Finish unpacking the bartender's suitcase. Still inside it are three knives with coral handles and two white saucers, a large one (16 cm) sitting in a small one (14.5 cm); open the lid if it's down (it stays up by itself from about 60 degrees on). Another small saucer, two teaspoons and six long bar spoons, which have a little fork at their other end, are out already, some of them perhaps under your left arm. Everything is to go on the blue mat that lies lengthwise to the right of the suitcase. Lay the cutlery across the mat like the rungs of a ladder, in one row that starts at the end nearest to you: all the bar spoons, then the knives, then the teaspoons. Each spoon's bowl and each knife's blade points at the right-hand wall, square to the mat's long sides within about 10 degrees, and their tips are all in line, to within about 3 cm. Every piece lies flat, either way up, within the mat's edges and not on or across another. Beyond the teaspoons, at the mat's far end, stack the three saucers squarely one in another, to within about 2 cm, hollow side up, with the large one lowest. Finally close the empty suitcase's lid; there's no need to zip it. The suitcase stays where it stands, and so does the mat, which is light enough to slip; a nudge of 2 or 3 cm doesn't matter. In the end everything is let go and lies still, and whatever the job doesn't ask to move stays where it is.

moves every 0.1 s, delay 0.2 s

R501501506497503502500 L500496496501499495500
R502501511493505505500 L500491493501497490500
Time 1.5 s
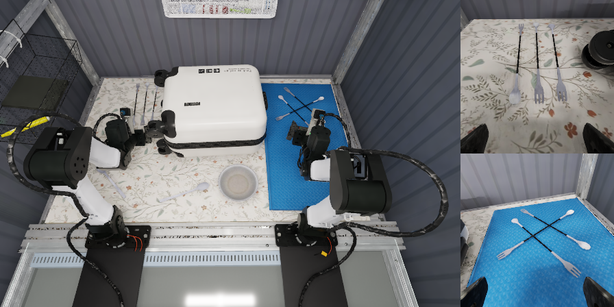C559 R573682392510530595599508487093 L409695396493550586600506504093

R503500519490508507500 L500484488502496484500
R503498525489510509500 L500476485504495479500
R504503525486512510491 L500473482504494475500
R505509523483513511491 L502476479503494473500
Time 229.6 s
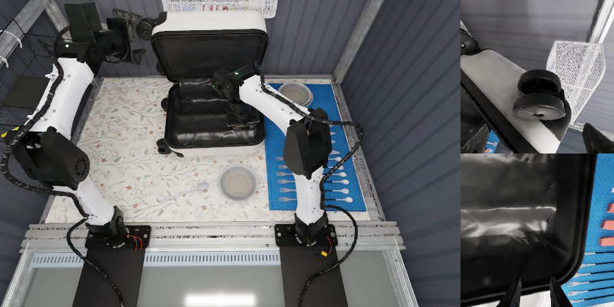C559 R515673380518597519598480510029 L433613422543534584514406530092

R464498475491472503500
R465499474491472502500
R465499473492471502500
R466499472492471502500
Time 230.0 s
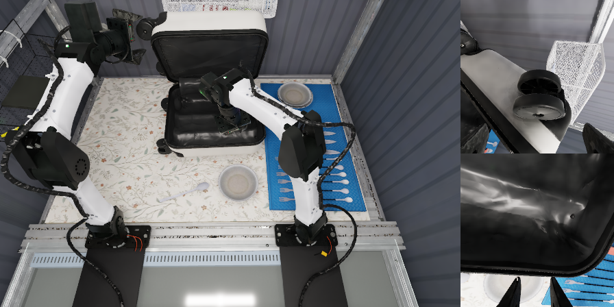C559 R505673374514598516591481536029 L433613422543534584514406530092

R466499471492471502500
R466500472493471502500
R466500472493471502500
R467502471493471502500
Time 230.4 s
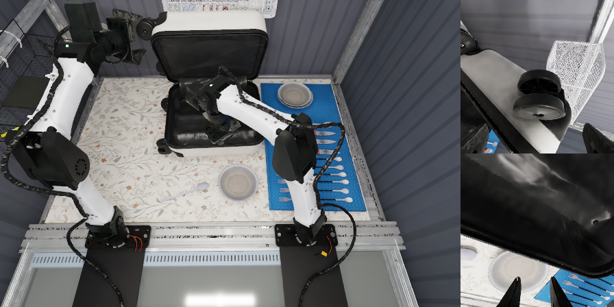C559 R497674366512598513578482560029 L433613422543534584514406530092

R467503472493471503500
R468505471492471502500
R468506471493471503500
R468508471493471503500
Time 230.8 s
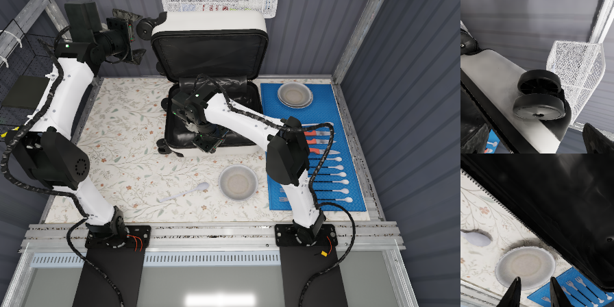C559 R488676358510599512558484580029 L433613422543534584514406530092

R469509470493471503500
R469512471493470503500
R469514472493470504500
R469515472493470505500
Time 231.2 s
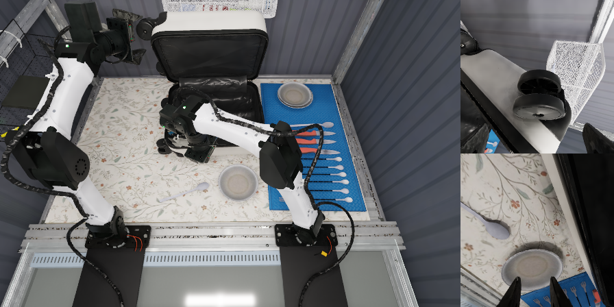C559 R482679350510599509534488593029 L433613422543534584514406530092

R470516472493469505500
R473519471492469505500
R474521471492469505500
R475521473492470505500
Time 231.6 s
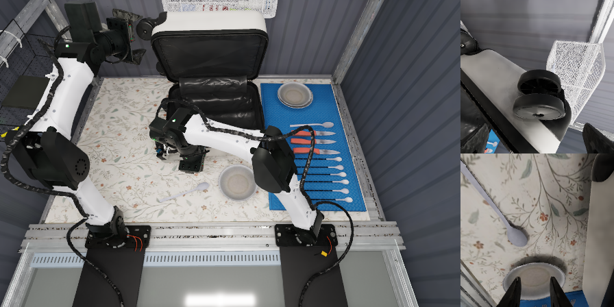C559 R475684343507599508507491599029 L433613422543534584514406530092

R476519475493472506500
R480514480494478506500
R484513483494481505500
R485512485494484505500
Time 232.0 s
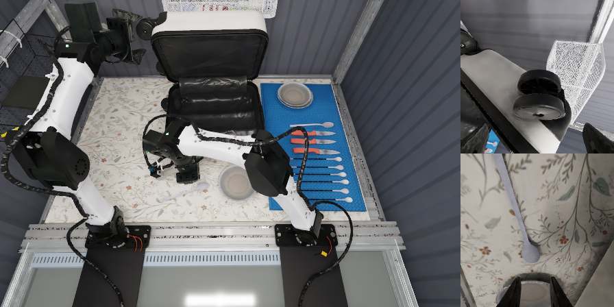C559 R470690337505600505481496598029 L433613422543534584514406530092

R486512485494485505500
R488511485494487504500
R489510486495491504500
R490510488495494504500
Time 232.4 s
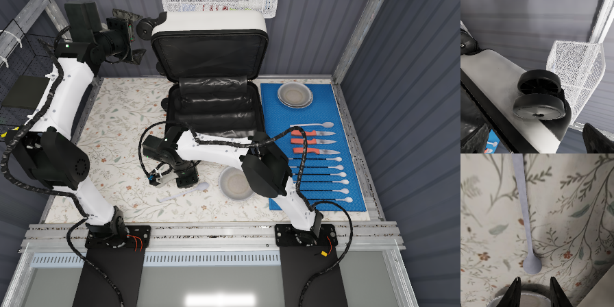C559 R468693335503600504468497595029 L433613422543534584514406530092

R492511489495495503500
R492511490495496503500
R492509490495496503500
R493506490495497503500
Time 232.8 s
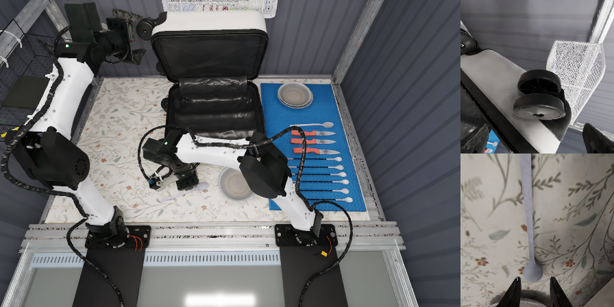C559 R468696334502600504465497594029 L433613422543534584514406530092

R493503490495497504500
R493502490495497504500
R494501489495497503500
R493500490495497503500
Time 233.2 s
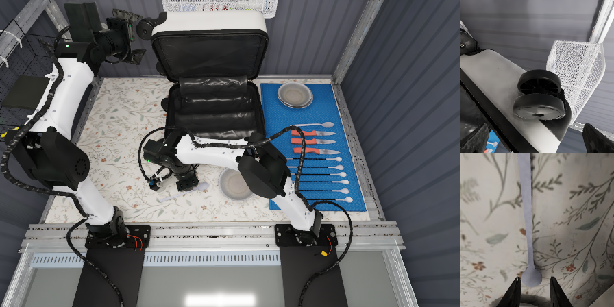C559 R467697334502600504464497593029 L433613422543534584514406530092

R494499491496498503500
R495499493497498502500
R497499496
hold
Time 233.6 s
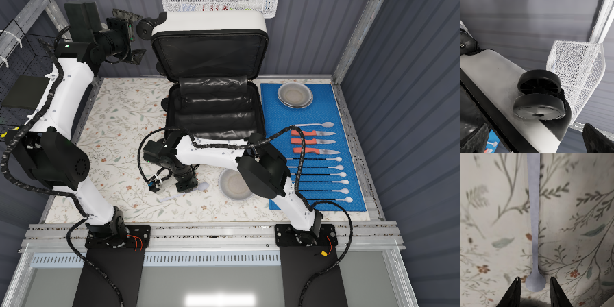C559 R466698332500600501463499593029 L433613422543534584514406530092

hold
hold
hold
hold
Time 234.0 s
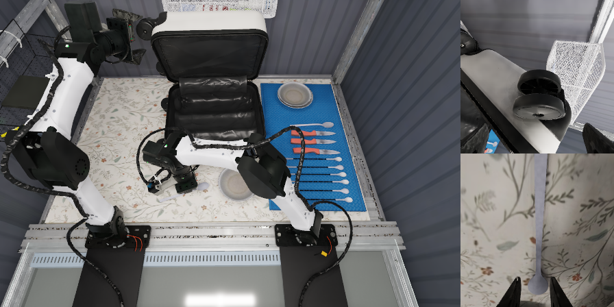C559 R466698331500600499462501592029 L433613422543534584514406530092

hold
R499510502
R498522503
R498528503
R501532502
R501524502
R500516503
R499509503
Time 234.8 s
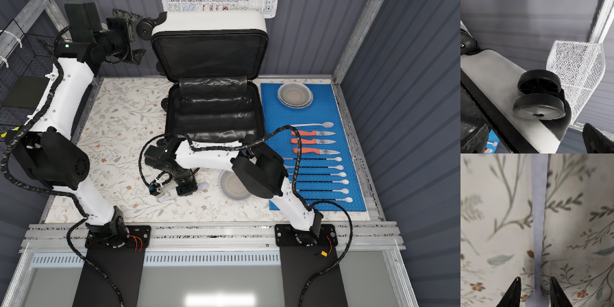C559 R466704331500600499462501592029 L433613422543534584514406530092

R500507502
R502507502
R504507501
R504507501
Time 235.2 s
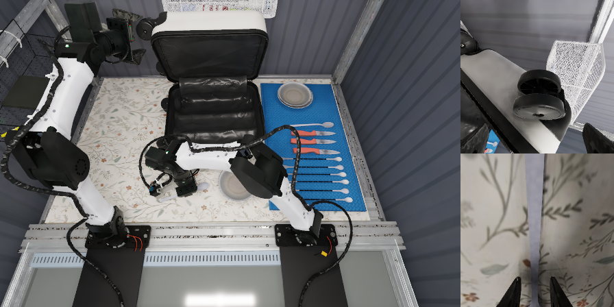C559 R464706332498600500462500592029 L433613422543534584514406530092

R504506501
R504505501500501499471
R503504501500501499471
R503503500500500499489
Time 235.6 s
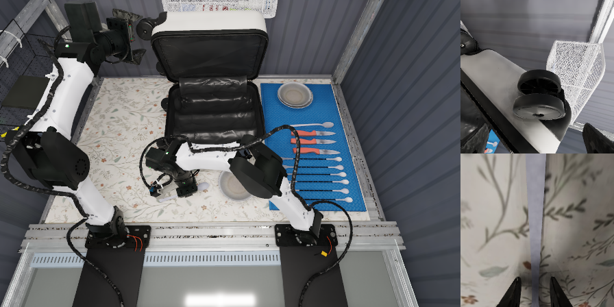C559 R465707332499600500462500592020 L433613422543534584514406530092

R503502500500500499495
R503502500500500499495
R503502500500500499495
R503495500
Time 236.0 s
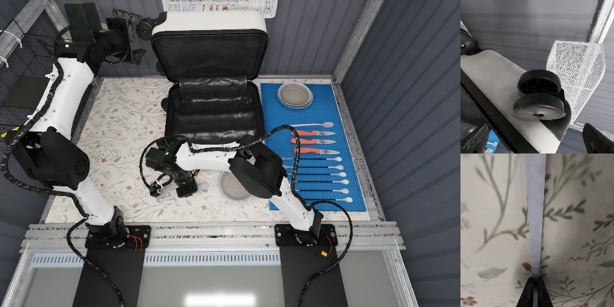C559 R465707332498600500462500592006 L433613422543534584514406530092

R503488500
R503476500
R501463500
R500464501
R496468502
R498476501
R497478501
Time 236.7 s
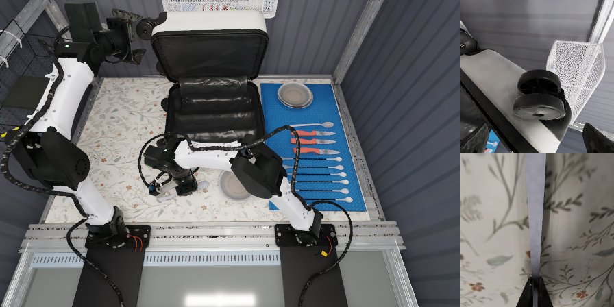C559 R465703332501600499462501592006 L433613422543534584514406530092

R495478502502500504495
R494478503502500504495
R494480503502500504495
R496483502502500504495
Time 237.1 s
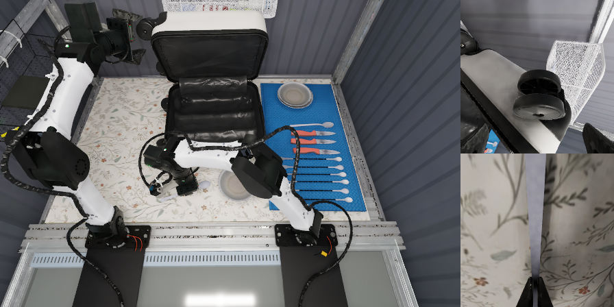C559 R466702331502600498462503592006 L433613422543534584514406530092

R498489501
R500496501
R501502501
R501504500
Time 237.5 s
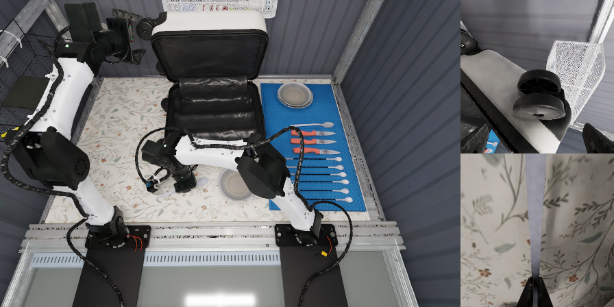C559 R465697332498600500462499592006 L433613422543534584514406530092

R501504500
R501504500
R501504500
R501504500
R501504499
R502504499
R502504499
R502503500
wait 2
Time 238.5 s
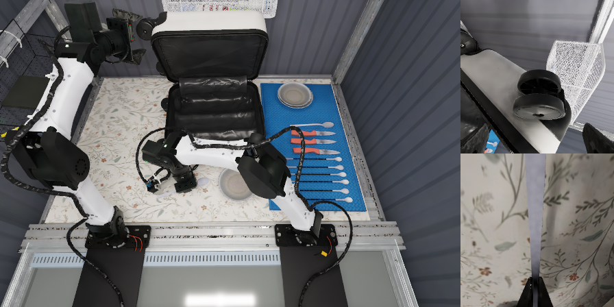C559 R465697332499600500462499592006 L433613422543534584514406530092

R508499501 L502503513
R517497503500500501495 L504505526
R527492505500500503495 L505508534
R529482510501500507495 L505514536
R529475513502500510495 L504514527
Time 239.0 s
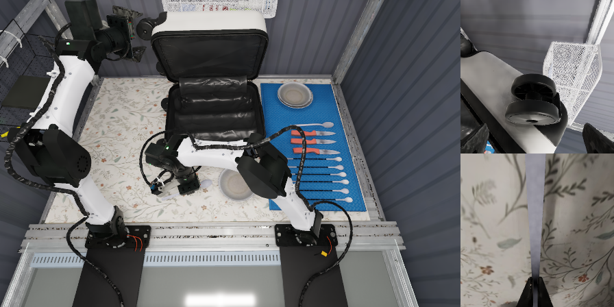C559 R470700331503600499461502592006 L433612426543532584514405529092

R530476512502499510495 L503508519
R518484508501498508495 L502503511
R519487507501498508495 L502502506
R522488507500498508495 L502504505
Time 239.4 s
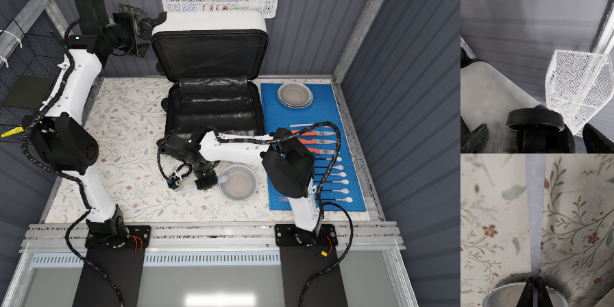C559 R483695334499600500463500593006 L433615434543533584514406530092

R522489505500498507495 L502507505
R524484507501499508495 L502506505499500500460
R525484507501498508495 L502506505499500500460
R524487505500498506495 L502506504499500500460
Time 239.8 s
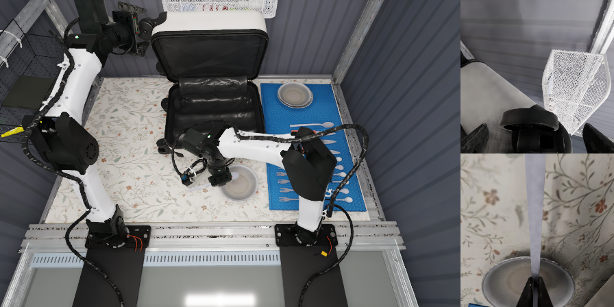C559 R492692336496600501462498593006 L433614434543532584514405529084

R527486507500498506495 L502503503500500500460
R529486506500498506495 L502503503500500500460
R528489504499498505495 L503503503500500500460
R530487505499498505495 L503503502
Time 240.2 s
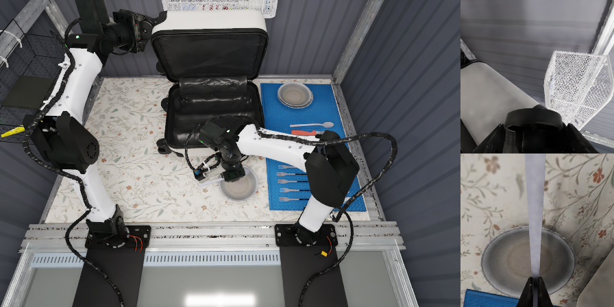C559 R502689339492600502463495593006 L433615434543533584514406530060

R532488504499497505495 L502503501
R529490502499498504495 L502503500
R531489502499497503495 L503503497
R532489503499497503495 L503504494
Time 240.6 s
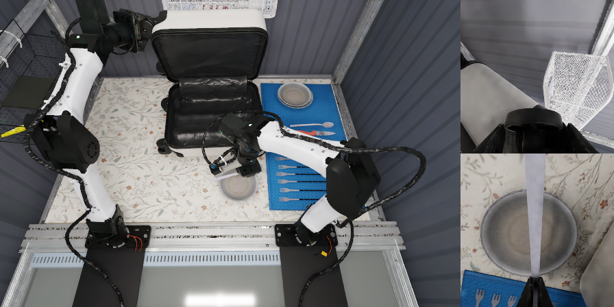C559 R514685342489599504464492593006 L433615435542533585515405529060

R529492502498497503495 L503504493
R532491503498498503495 L503506483
R532491504499497503495 L504508473
R527493503498497503495 L504509471497500499490
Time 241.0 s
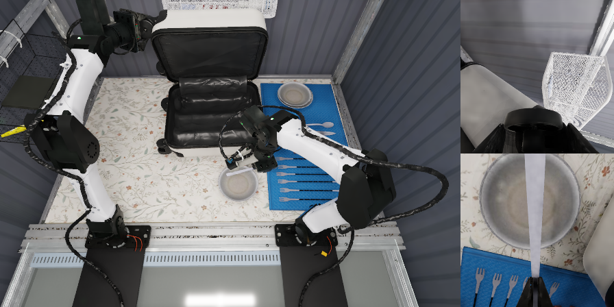C559 R525682344487599505466491593006 L433615436542531585515405527060

R528493505498497502495 L504511465496500499490
R529493506498496502495 L505513462496500500490
R524494505498497502495 L504513466496501500490
R526492509499497503495 L504516462496501500490
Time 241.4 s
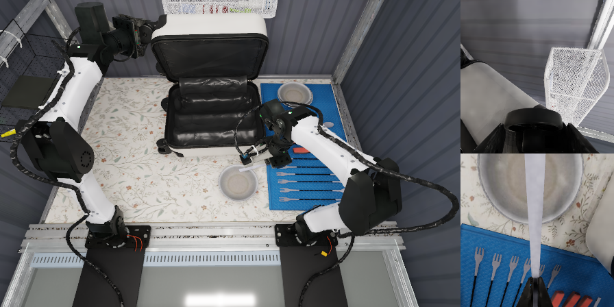C559 R535680347487599505467491594006 L434616429542529586515404525060

R526490513500497503495 L504518460497501499490
R521489513501497503495 L504518464496501499490
R522490517500497503495 L504521462496501500490
R524493518499497503495 L503523462497500500490
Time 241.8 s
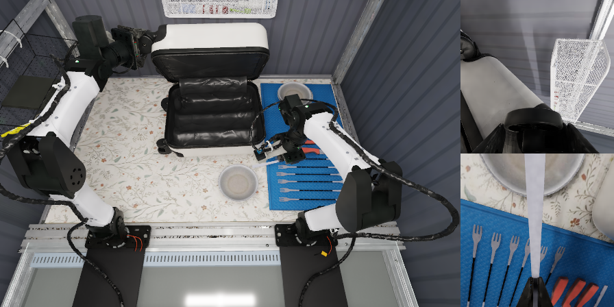C559 R546679351487599505469491595006 L434618419542528586515404524060

R520495516498498503495 L503522466497500500490
R521496519499498503495 L503525465496501500490
R522496521499498503495 L504526465497501500490
R517497519499499503495 L503524469
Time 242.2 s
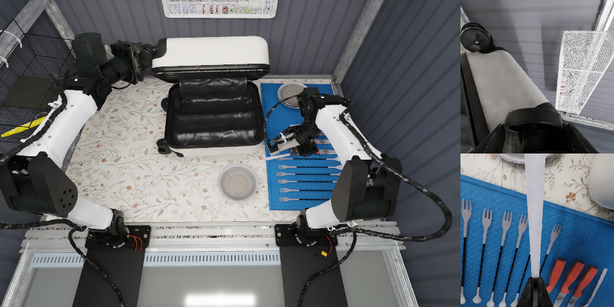C559 R555678356487599505470492595006 L435622410542527587515404523060

R520498523499500502495 L503528467497501500490
R520499525499500502495 L503530468
R516498523 L502528472
R519501526500501501495 L502531471498500500490
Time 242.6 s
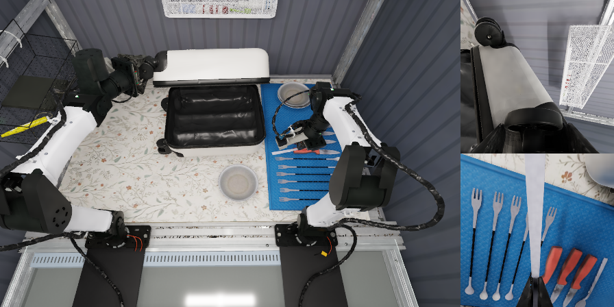C559 R563678362487599504470493595006 L436628401542527587515404522060

R519501528500501501495 L502533471
R515501526 L502530475
R518503529499503500495 L502532475
R518504531499503500495 L502534476499501500490
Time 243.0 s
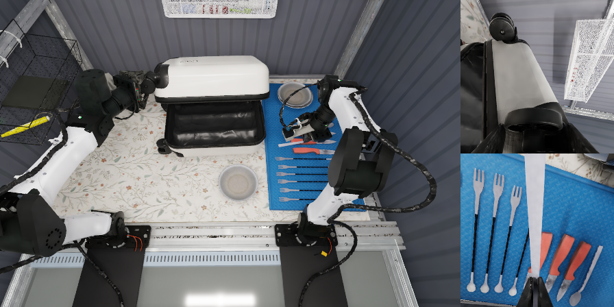C559 R569679370487599504472493596006 L436635392542526587515403521060

R516503528499503500495 L502532478
R518506529499504499495 L502535477
R518507531499505498495 L501535479
R516505528499505498495 L501532481
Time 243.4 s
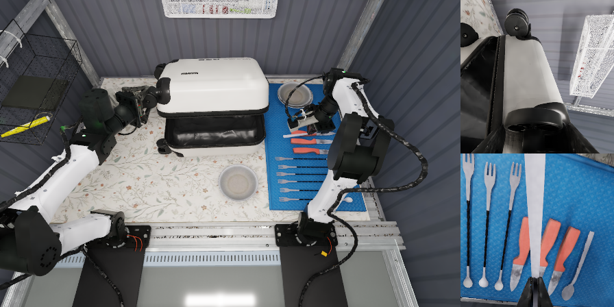C559 R574681380488599504475493597006 L437642385542525587515403520060

R517508530499506498495 L501533482498500500490
R517509531498507498495 L501531484
R515507527499507498495 L501524487501500500490
R516510528498507498495 L500522488
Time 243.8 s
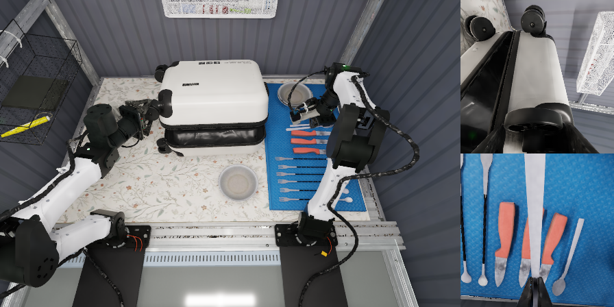C559 R579683389490599505478493597006 L437652380542526587515404522060

R516512529498508498495 L499516489505500500490
R514509526499507498495 L499506492508500500490
R514513526499508498495 L499503493509500500490
R515514526498509498495 L499508491508500500490
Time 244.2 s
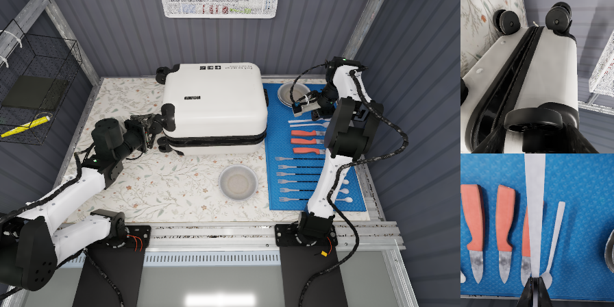C559 R583686400492600506483493598006 L438663376542530585515405526060

R517516534500510497495 L499509491507500500490
R518520533499510497495 L498508493505500500490
R515522525498510498495 L498503495503500500490
R513521520499509498495 L498501495
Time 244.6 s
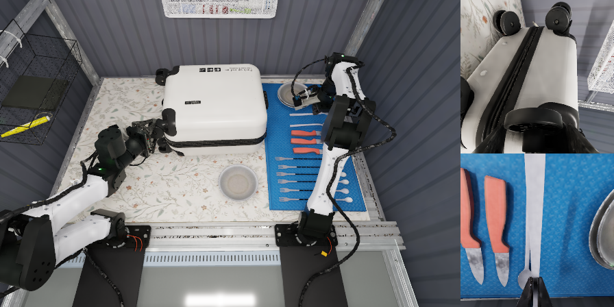C559 R587690411496600508489492599006 L438666374542526587515403521060

R509515510499507499495 L498502495
R507514506499506499495 L498502495
R507514507500505499495 L498502495
R507514508500504499495 L498502495
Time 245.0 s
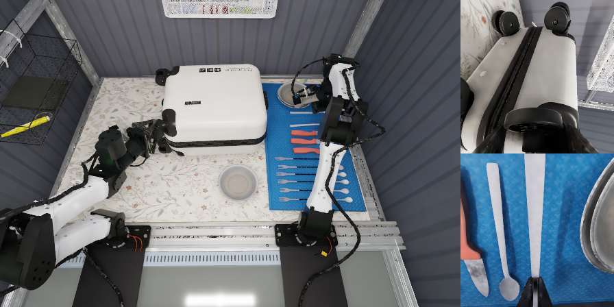C559 R590696417498600507494493600006 L438667374542525588515403520060

R506516506500503499495 L498502496501501500534
R505515506501503499495 L498502496501501500534
R505514505501503499495 L499502496500501500529
R504514503 L499497499
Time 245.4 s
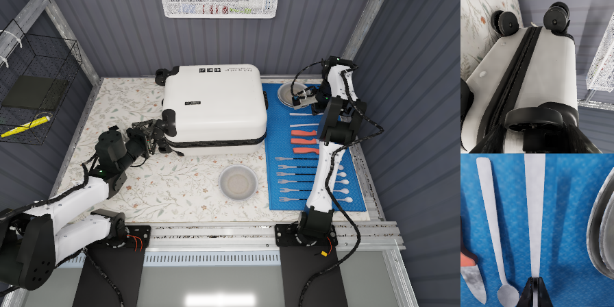C559 R590699417498600506496494600006 L438667373542524588515403520078

R504513503 L499496501
R503514502 L499498501
R503515501 L499500502
R503512501 L499500502
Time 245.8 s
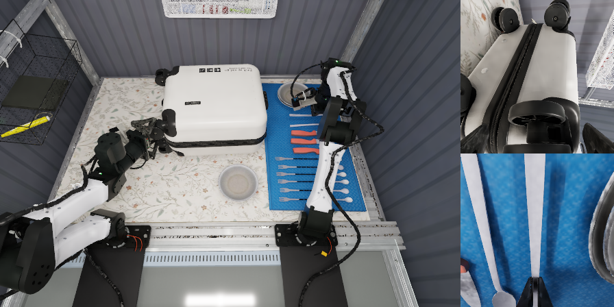C559 R590702418499600507496493600006 L438667372543523587515403519092

R503508503 L499500502
R503505503
R503504502
R503504501
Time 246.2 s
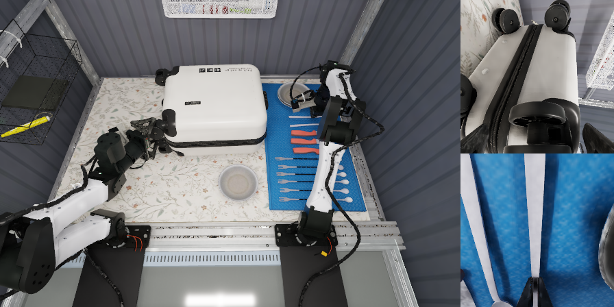C559 R590704418499600506496494600006 L438667372543524587515403519092

R503505501 L500498501
R503504501 L500497501
R503504500 L500497501
R502504500 L500497501
